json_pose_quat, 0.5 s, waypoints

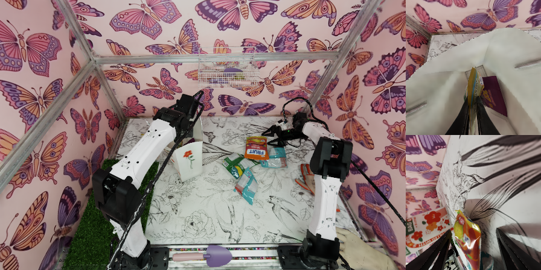R 536 -284 41, 28 73 -62, -18 -59 -78, 77. L 430 171 240, 57 16 -81, 7 -99 -15, 12. Camera -52 69 798, 64 0 -77, -1 -100 -1
{"right": {"position": [0.536, -0.284, 0.041], "rotation": [0.428, -0.888, 0.145, -0.086], "gripper": 0.077}, "left": {"position": [0.430, 0.171, 0.240], "rotation": [0.082, -0.951, -0.012, -0.299], "gripper": 0.012}}

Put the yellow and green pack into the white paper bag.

{"right": {"position": [0.528, -0.282, 0.030], "rotation": [0.424, -0.890, 0.158, -0.060]}, "left": {"position": [0.428, 0.181, 0.212], "rotation": [0.101, -0.954, -0.031, -0.279], "gripper": 0.007}}
